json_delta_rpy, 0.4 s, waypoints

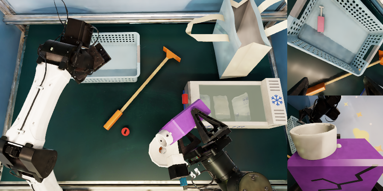R 233 -103 353, 84 54 -2, 24 -34 91, 80. L 467 180 185, 34 -7 -94, 53 -81 25, 92. Camera 150 -1 853, 29 1 -96, 0 -100 -1

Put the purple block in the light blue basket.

{"right": {"position": {"x": -1.6, "y": 4.7, "z": -1.6}, "rotation": {"roll": 1.4, "pitch": 0.0, "yaw": 1.6}, "grip": 0.42}, "left": {"position": {"x": -53.3, "y": -40.2, "z": 46.1}, "rotation": {"roll": -13.3, "pitch": 2.1, "yaw": -8.9}}}
